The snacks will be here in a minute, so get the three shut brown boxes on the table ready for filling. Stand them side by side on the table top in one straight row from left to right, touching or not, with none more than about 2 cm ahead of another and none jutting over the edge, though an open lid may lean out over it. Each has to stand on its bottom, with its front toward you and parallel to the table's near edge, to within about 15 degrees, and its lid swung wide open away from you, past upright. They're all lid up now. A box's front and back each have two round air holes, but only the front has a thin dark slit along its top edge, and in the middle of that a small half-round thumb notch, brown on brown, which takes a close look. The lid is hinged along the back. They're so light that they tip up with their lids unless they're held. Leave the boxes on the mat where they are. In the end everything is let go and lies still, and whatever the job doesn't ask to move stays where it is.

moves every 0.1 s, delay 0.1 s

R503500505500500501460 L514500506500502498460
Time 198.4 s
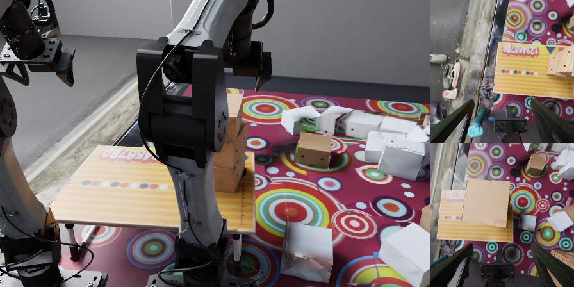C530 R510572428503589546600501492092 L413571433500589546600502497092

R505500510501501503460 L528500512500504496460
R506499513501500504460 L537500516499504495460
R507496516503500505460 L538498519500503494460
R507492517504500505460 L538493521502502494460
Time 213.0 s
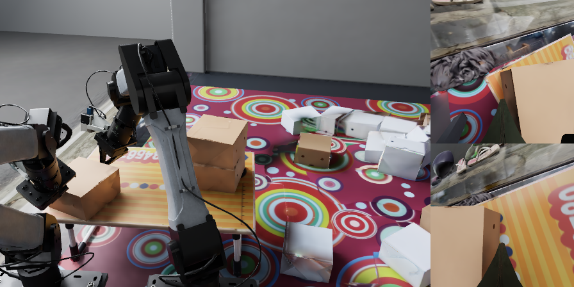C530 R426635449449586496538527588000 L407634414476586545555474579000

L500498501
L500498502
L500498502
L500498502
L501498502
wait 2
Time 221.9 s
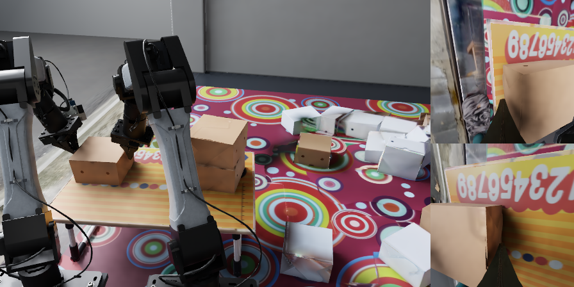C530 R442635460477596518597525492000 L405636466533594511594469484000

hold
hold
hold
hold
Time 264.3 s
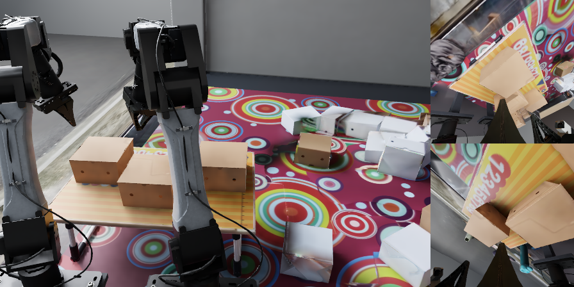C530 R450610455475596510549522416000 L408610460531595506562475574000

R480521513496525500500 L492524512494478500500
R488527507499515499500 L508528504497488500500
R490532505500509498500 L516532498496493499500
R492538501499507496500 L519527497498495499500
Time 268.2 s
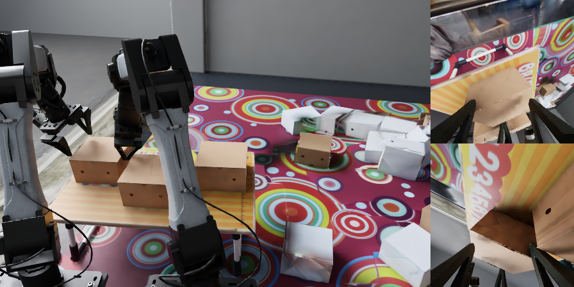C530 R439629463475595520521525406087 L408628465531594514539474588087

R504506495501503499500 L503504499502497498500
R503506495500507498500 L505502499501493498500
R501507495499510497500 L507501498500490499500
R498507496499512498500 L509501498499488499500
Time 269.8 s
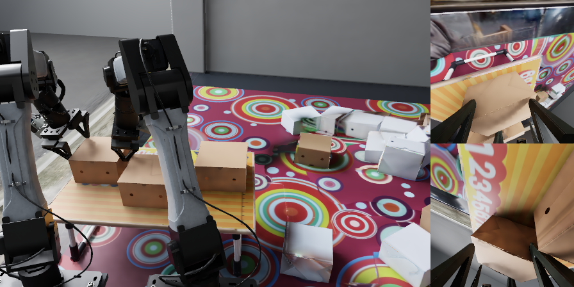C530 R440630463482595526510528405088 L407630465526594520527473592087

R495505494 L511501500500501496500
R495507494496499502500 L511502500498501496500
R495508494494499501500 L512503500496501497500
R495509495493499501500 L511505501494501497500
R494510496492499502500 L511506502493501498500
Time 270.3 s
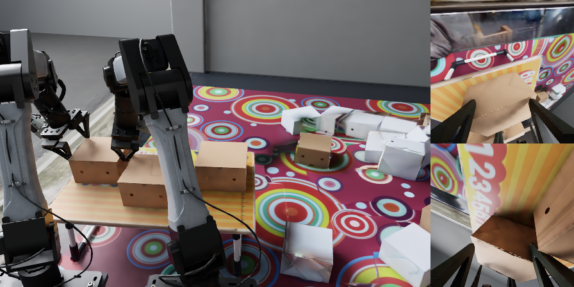C530 R440630463482595526510528404088 L407630465526595520527473592087

R492507498490499503500 L509504506492501498500
R492505498488499503500 L508504506490501499500
R491503498486499504500 L507505505488500499500
R489502498486500505500 L506506504488500500500
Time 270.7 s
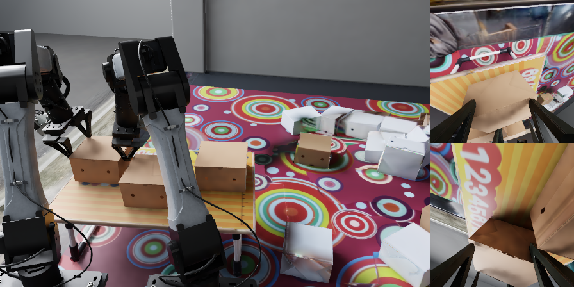C530 R441630463487598517511519402088 L408629464524596511528482594087

R488502498486500506500 L505507504488500500500
R488502498486500506500 L505507504487500501500
R488502498486501507500 L505507504487500501500
R488503499486501507500 L505507504487500501500
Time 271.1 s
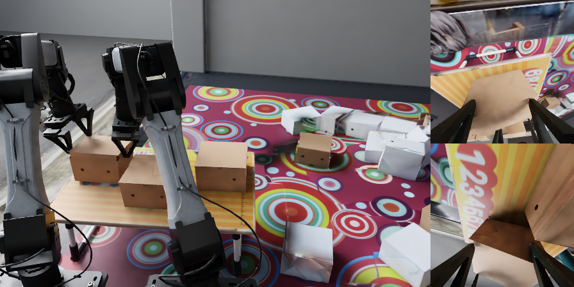C530 R441628463489599505511507401088 L409627464521598500529494596087

R488503498485501507500 L505508503487500501500
R487503498485501507500 L504508503488500501500
R487504496490502507500 L504510500491500500500
R487506493493502507500 L504511498495500499500
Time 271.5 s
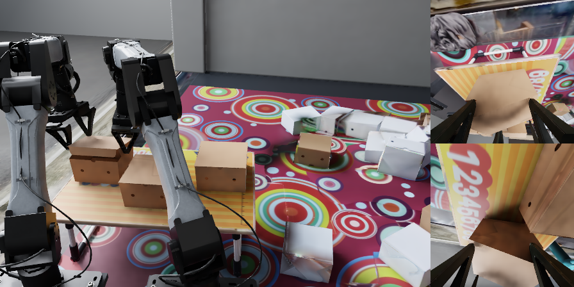C530 R441627463490599493511495401088 L408625464518598488529506595087

R488507488494502507500 L504510494496500498500
R488506484494502507500 L504510491496500498500
R490502485494502506500 L505504493497499497500
R491498487495502505500 L505498496499500496500
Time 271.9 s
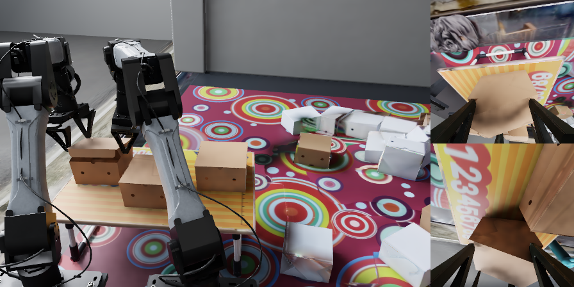C530 R441627462487599494511495401088 L408626463517598486529508595087

R492496491497502505500 L504496500501500496500
R493494492499502505500 L503494501503500495500
R493494492499502505500 L503494501503500495500
R493494492498501505500 L503495501503500495500
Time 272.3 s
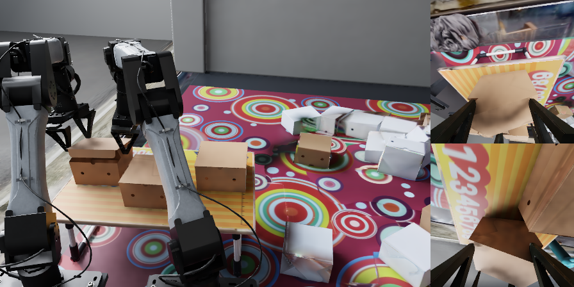C530 R441627462487599494511495401088 L408626463517598487529508595087

R492494493498501505500 L502496502502500496500
R492494493498501505500 L501496502502500496500
R492494494498501505500 L501496502502500496500
R491494493498501505500 L501496502502500496500
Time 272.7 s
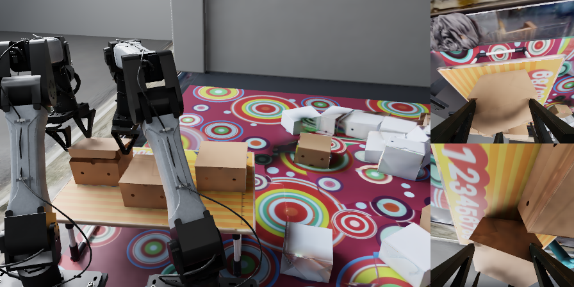C530 R441627461487599494510496401088 L408626463518598487529507595087

R492494494498501505500 L501496502502500497500
R492494495498501505500 L501497502
R492495496499500504500 L502497502
R492495497499499504500 L502497502
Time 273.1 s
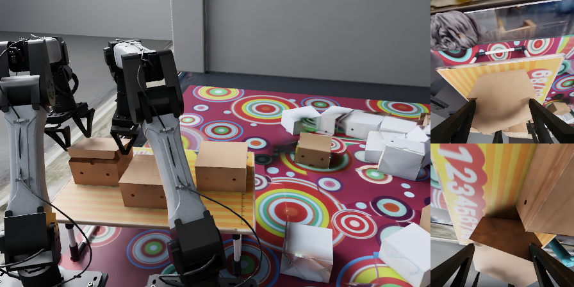C530 R441627461486599494509495401088 L408626463520597488529506595087

R493495497499499504500 L502497502
R493495498500499504500 L502497502
R493495499500499504500 L502497502
R493495498500499503500 L502498502
R493495498500499503500 L502498502
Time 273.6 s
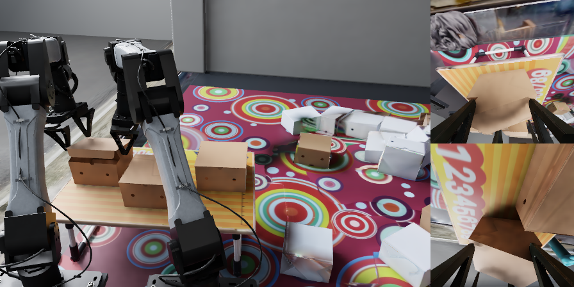C530 R441627461486599493508494401088 L408625463520597488529506595087

R493495498500499503500 L502498502
R493495498500499503500 L502498502
R493495499500499503500 L502498502
R493495499500499503500 L502498502
R497494501501494504500 L498497504502505499500
R500493502502490504500 L495497506503509498500
R501493503502489503500 L494497506502509499500
R506493504503490502500 L490503503500508500500
R510493507504490501500 L485508501498508502500
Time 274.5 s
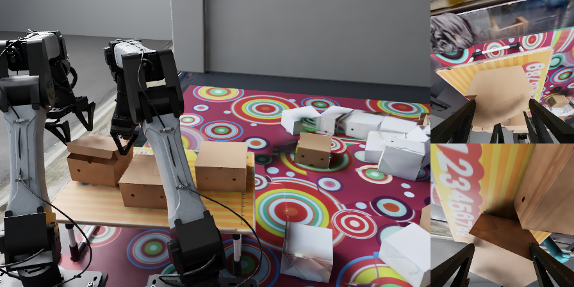C530 R440626459483598490515493401088 L409621464523597492535500594087

R513493508504490500500 L481512501497508503500
R516493509504491499500 L479516500496507504500
R518492510507492498500 L477518500498506505500
R520490512509494497500 L475516499499506505500
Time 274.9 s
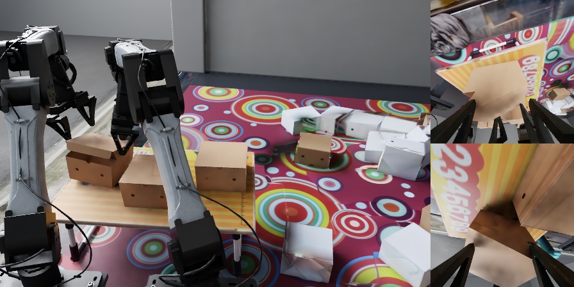C530 R438626458479597488522492403088 L411619465526596492541496591087

R521491511509496496500 L476516498498505506500
R522492513508497495500 L475516496497503507500
R522493513507498494500 L474517496497502508500
R522494514507498494500 L473517496496502509500
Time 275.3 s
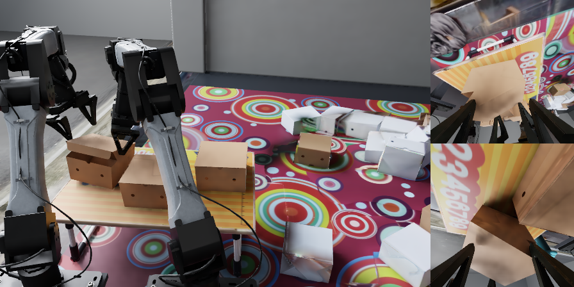C530 R438625457477597488525494403088 L412618466529595493544493590087

R522494514507498494500 L473517495496501509500
R522494514507498494500 L473517495496501510500
R520494512507499494500 L475517495495501510500
R517495511506500494500 L480516495495502509500
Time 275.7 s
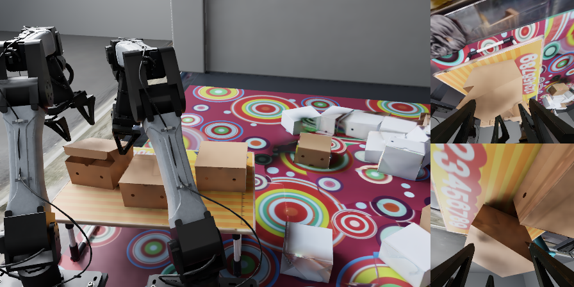C530 R439624457477597489527495404088 L410619466529595494544492590087

R513496508505500495500 L485514496495502508500
R508500505503500496500 L488509497497501506500
R504501503502500497500 L491504498498500505500
R502501502 L495501499499500503500
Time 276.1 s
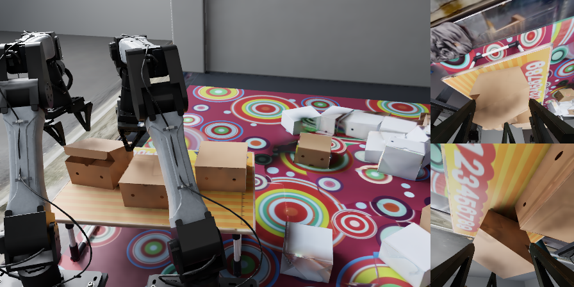C530 R442623459481598493528498404088 L406622465524597490546498589087

L498500500
hold
hold
L501499501
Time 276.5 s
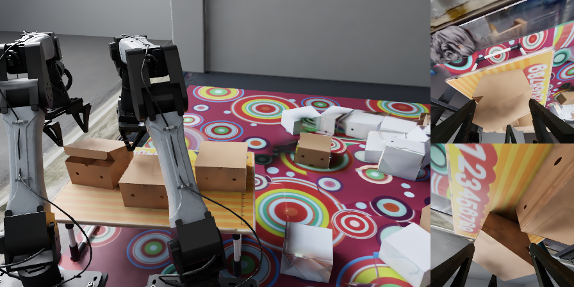C530 R443623460483598494528499404088 L405623464522597489546500589087

L501498501
L501498501
L501498501
L501498502
L501498502
L501498502
R495501496504502502500 L502499500506500497500
R492501494508504502500 L503500497509500496500
R493501488507506502500 L505498489508500494500
R494501488503504500500 L505488489507500495500
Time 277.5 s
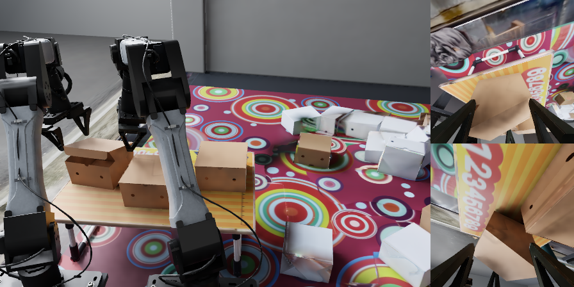C530 R442623461479598503525508403088 L405627465523597493545496589087

R494505488502504499500 L505483492508500496500
R494508491503504499500 L505486493509501496500
R494508489504504499500 L505489491509501495500
R493506489505504499500 L505489490509501495500
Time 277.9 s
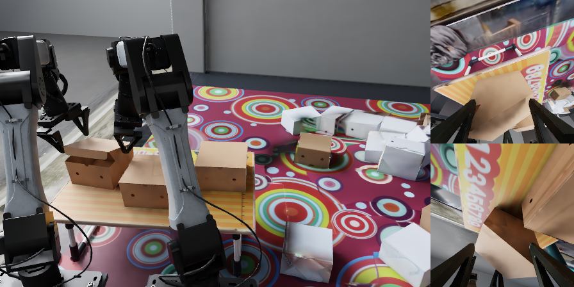C530 R440623459477597510521515403088 L405626464526596500544488589087

R495505490504504499500 L506489491508501496500
R497506492501503498500 L506488493506501497500
R500507494499502498500 L505488494504501498500
R500507495 L503489495503501498500
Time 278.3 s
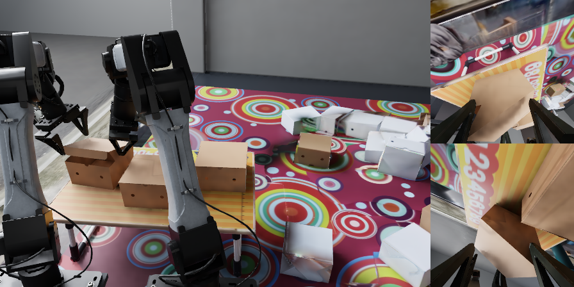C530 R439622458477596517517521404088 L406626463529595505544482588087

R499506495 L502490495503501499500
R499505496 L502490495503500499500
R499504497 L502491497
R499504498 L501494499
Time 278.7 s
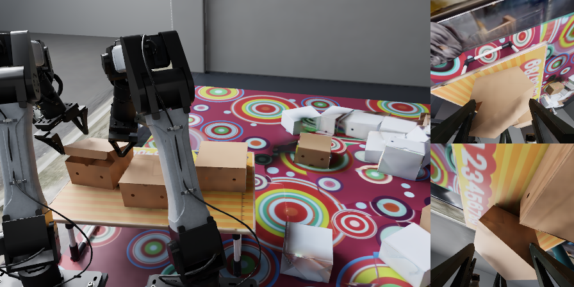C530 R439623457478596516517520403088 L407624462530595507544480588087

R500502499
R500502499
hold
hold
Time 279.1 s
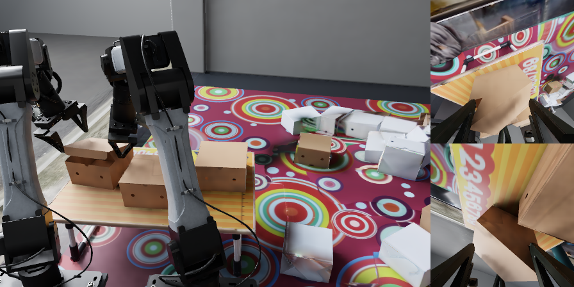C530 R439624456478596516517520403088 L407623462531595508544479587087

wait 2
R500507500502501500500 L501507500502501499500
R500513500505501500500 L502513501504502498500
R502510498503501500500 L502510499502501498500
R503507497503501500500 L502507499502502498500
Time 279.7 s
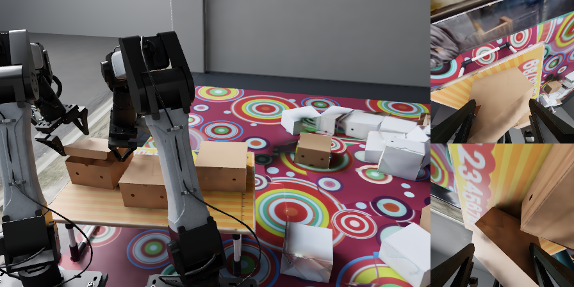C530 R438627457478596519517523404088 L407627462532594510544476587087

R502505500504502501500 L502506502504502498500
R502506499504502500500 L502507501504502498500
R502504499 L502504499503501498500
R499502499501504500500 L505501499501497499500
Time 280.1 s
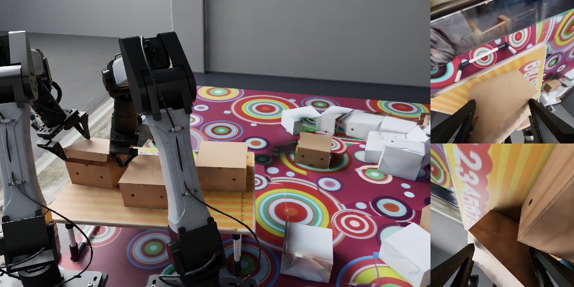C530 R439630456478595523515527405088 L407630462533593513545473585087

R497502500500508500500 L507500498500494499500
R495502501499510500500 L510500498499490499500
R493503501499512500500 L511501497498488500500
R495503502499509500500 L509500498497491500500
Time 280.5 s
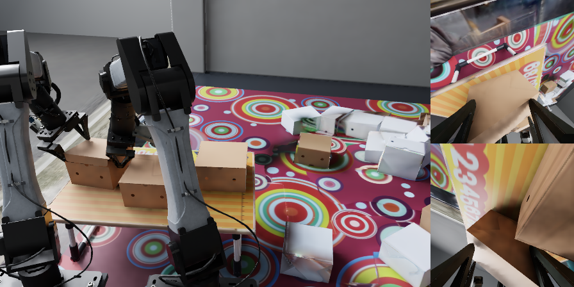C530 R438630456480595525509528404088 L407630462532593517540470587087

R494502501499506501500 L510500497496494499500
R493502501499503502500 L512500498497497498500
R492502500 L513499498498498497500
R491502499 L513499498498498497500
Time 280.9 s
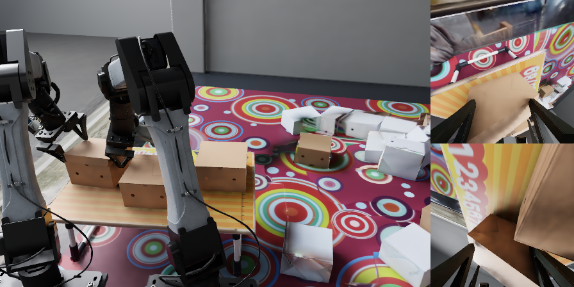C530 R439630457483595527504528404088 L406631462530594518536471589087

R491503499 L513499498498499497500
R491502499 L513499499498499497500
R491502499498499502500 L512500500498499497500
R491502499498499502500 L511500500499499497500
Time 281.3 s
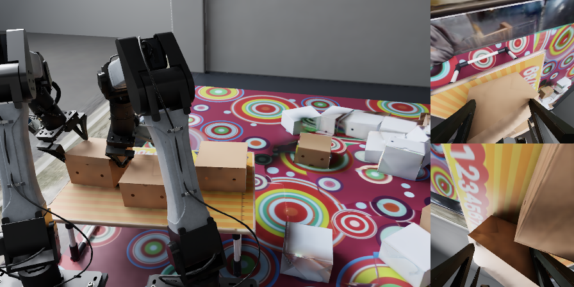C530 R440630457485595528503529404088 L406630462529594518535472589087

R490502499498499503500 L510500500499500497500
R489502498498499503500 L510500500499500496500
R489502498498498504500 L510500500499500496500
R489502498498499504500 L510500500499500496500
R489503498498498503500 L510500500499500496500
R489503498498498503500 L510500500499500496500
R489502498498498504500 L510500500499500496500
R489502498498498504500 L510500500499500496500
R489502498498498503500 L510500500499500496500
R489504498496499503500 L510502500497500497500
R489505498494499503500 L510503500495500497500
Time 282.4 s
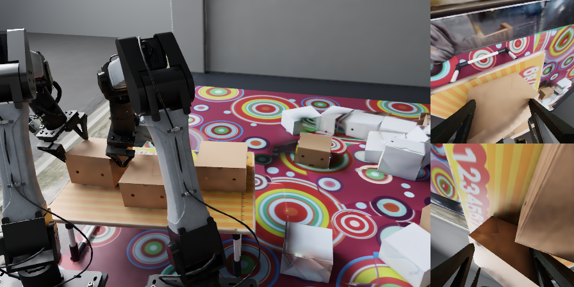C530 R440630457486595528503529404088 L406630462528594518535472590087

R489506498492499504500 L510504500494500498500
R489507499492499505500 L511505502493501498500
R488506500490499505500 L511505502490501498500
R488505499487499506500 L511505502488501498500
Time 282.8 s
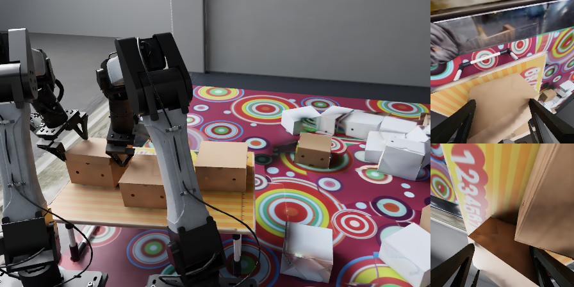C530 R440630457488596523503524403088 L406630462525596515535477591087

R488505499485500506500 L510504501486500499500
R488505499485500507500 L510504501486500500500
R488505499485500507500 L511504502486500500500
R488505499484501507500 L511505502486500500500
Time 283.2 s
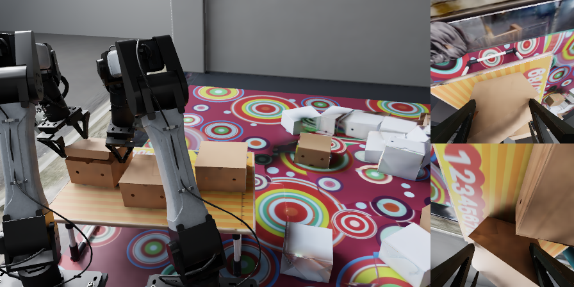C530 R440628457488599511504512401088 L406628462521598503536489593087

R488505499484501506500 L511505502486500500500
R488505499485502506500 L511505502486499500500
R487506499485503507500 L511505502486499500500
R487506499484503507500 L511506502486499500500
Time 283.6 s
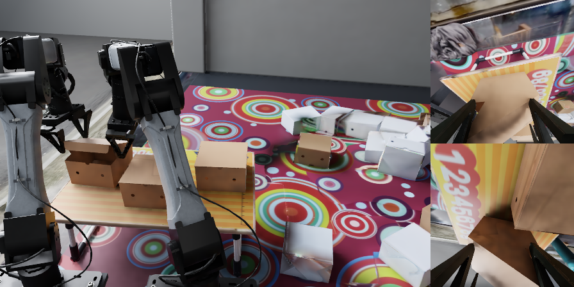C530 R440626457489599497504498400088 L406626462516598491537503593087

R486507496488503507500 L510508499489499499500
R486509493493503507500 L510510496493499498500
R485510489494503507500 L510510492494498496500
R485510485494503506500 L509510489494498496500
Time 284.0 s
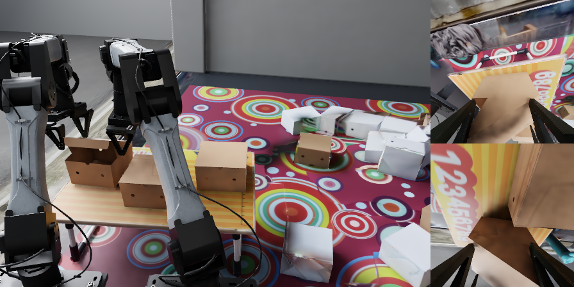C530 R441625457489599491504491400088 L406625462513598484537510592087

R486506487494503506500 L509506490495498496500
R487501488495503506500 L509502491496499495500
R488499491497503506500 L508500495498499494500
R489497492499503506500 L507498496500499493500
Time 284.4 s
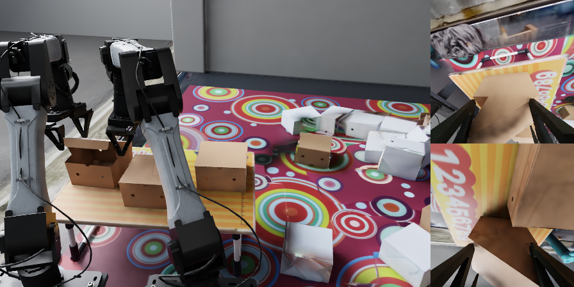C530 R440625457488599491504492400088 L405625461513598484537510592087

R489497492499502505500 L507498496500499493500
R489498492498502505500 L508498496499499494500
R489497493498502505500 L508498497499499494500
R489497493498502505500 L508498498500499494500
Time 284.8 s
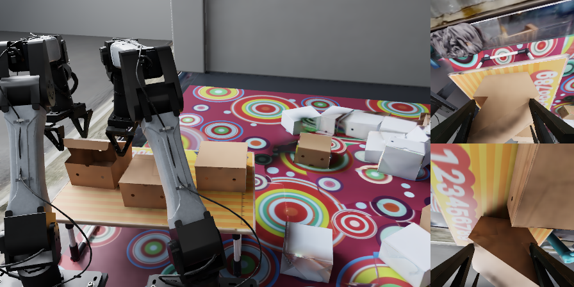C530 R440625456487599492503492400088 L405625461514598485537509593087

R489497493498502505500 L508498498500499494500
R489497493498502505500 L508498498499499494500
R489497493498502505500 L508498498499499494500
R489497493498502505500 L508498498499499494500
R489497493498502505500 L507498498500499494500
R489497493498502505500 L507498498500499495500
R489497493498502505500 L507498498499500495500
R489497493498502505500 L507498498499500495500
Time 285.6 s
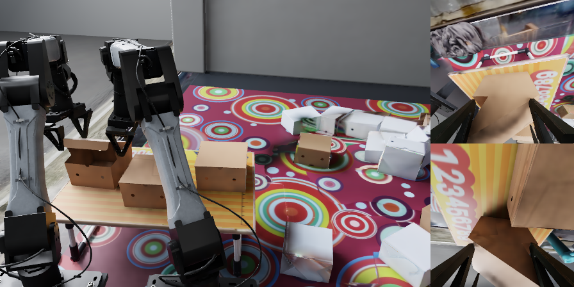C530 R440625456487599492503492400088 L406625461514598485536509593087

R489497493498502505500 L507498499500500495500
R493496494499497505500 L503497501501505495500
R497495495499492505500 L500496503501509494500
R497495496500492505500 L500496504502509495500
R500494496500491505500 L496498508503509496500
R504494496499491504500 L491502508502509497500
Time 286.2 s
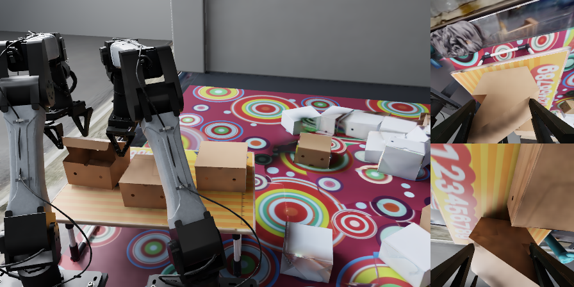C530 R440625456486599491508492401088 L407623460517597484541508591087

R507494496499491503500 L487502509501510498500
R509494497500492503500 L485507508501509500500
R511492499502493502500 L482509507502508500500
R514490499504494501500 L480507506504508501500
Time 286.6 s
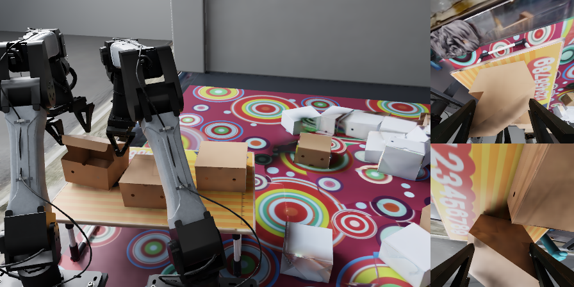C530 R439625455483598490514492401088 L408620461520597484546505589087

R515490499504495500500 L480507506503507502500
R515490500503496499500 L480507505502505503500
R514491501503497499500 L479507504502504503500
R514491502503498499500 L479507505502503504500
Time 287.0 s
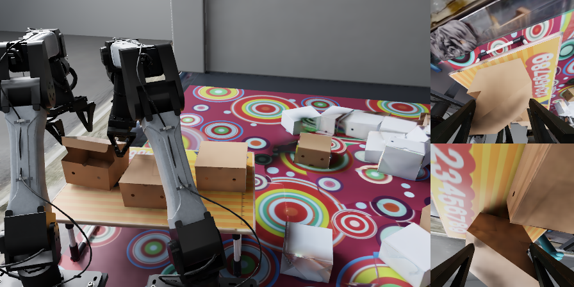C530 R439625455482598490518493402088 L409620461523596485550502587087

R514491502503498499500 L478507504502503504500
R514491501503498499500 L478507504501503505500
R511492501502498499500 L481507503501503504500
R510496502 L487506504500502504500
